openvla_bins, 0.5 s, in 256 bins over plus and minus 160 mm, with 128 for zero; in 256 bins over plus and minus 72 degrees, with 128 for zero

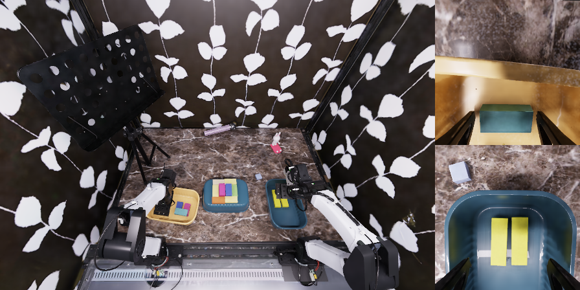R 327 229 852, -4 30 95, 100 2 4, 85. L -264 305 876, -24 59 77, 4 -79 62, 75. Camera 899, 2 -62 -78

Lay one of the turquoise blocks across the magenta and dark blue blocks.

128 128 128 128 128 128 229 128 129 128 127 128 128 204
